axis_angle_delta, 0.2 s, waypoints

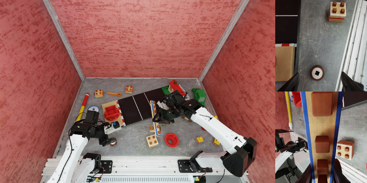R 205 -60 211, 2 64 -77, 10 -76 -64, 31. L 144 192 144, 17 -59 -79, -95 -32 4, 71. Camera -119 58 886, 63 -1 -78, -1 -100 1

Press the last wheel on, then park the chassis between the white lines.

right position: 0.1 -3.3 0.0; rotation: -0.89 -0.45 -0.10 10.1; gripper: 0.0
left position: -0.2 2.6 -3.3; rotation: 0.98 0.14 -0.15 13.9; gripper: 7.1
